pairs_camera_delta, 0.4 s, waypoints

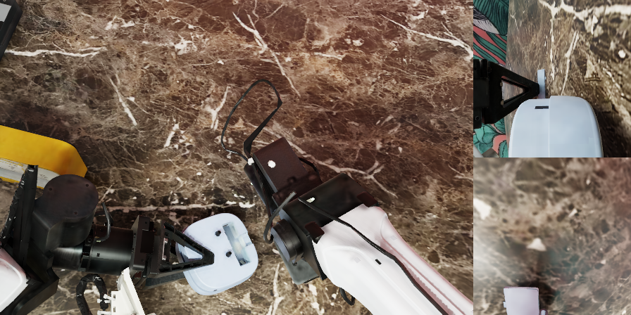R 118 116 734, 22 21 95, 88 -47 -10, 12. L -48 131 703, 94 18 29, -34 42 84, 38. Camera 754, 0 -31 -95

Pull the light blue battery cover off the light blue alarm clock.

R: position x=-6 y=-1 z=-39 rotation rx=+2.4 ry=+0.8 rz=+8.0 grip=+22 | L: position x=-2 y=+3 z=+6 rotation rx=-1.2 ry=-1.9 rz=-0.1 grip=-16
